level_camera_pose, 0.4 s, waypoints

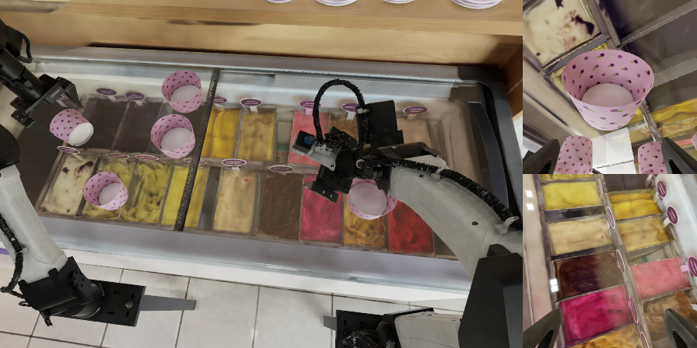R 86 605 285, -53 77 34, 36 -16 92, 94. L -526 608 436, 14 99 -9, 55 0 84, 93. Camera 730, -5 91 41, 100 5 0
R522651321447577534536484592094 L368652359514599491555500584093

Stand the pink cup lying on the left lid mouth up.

R559655304443575534552500585094 L368652359514599491555500584094
